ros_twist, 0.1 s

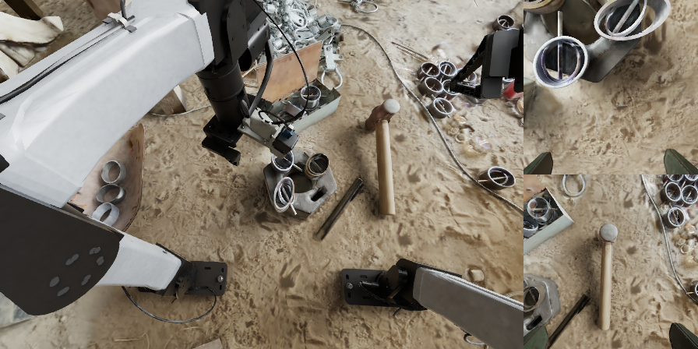R 280 -272 307, 49 1 -87, 2 -100 1, 92. L 257 86 168, -8 -11 -99, -88 48 2, 86. Camera 38 26 542, 38 6 -92, 5 -100 -4

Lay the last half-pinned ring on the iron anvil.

right_twist: {linear: {x: 0.000, y: 0.000, z: 0.000}, angular: {x: 0.00, y: 0.00, z: 0.00}}
right_gripper: {position: 0.092}
left_twist: {linear: {x: -0.014, y: 0.138, z: 0.028}, angular: {x: 0.09, y: -0.03, z: 0.00}}
left_gripper: {position: 0.086}
